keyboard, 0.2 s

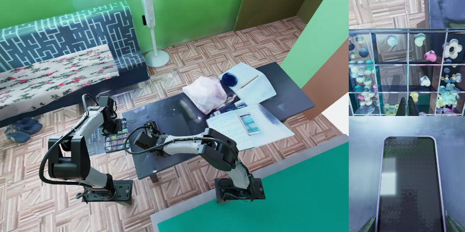R -109 893 393, -17 77 62, 94 -6 33, 73. L -310 864 420, -1 99 14, 98 -2 21, 2. Camera 926, 0 86 51, 100 0 0

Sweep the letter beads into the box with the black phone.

R> d26 r1 s1 x41 L> d29 w10 x2
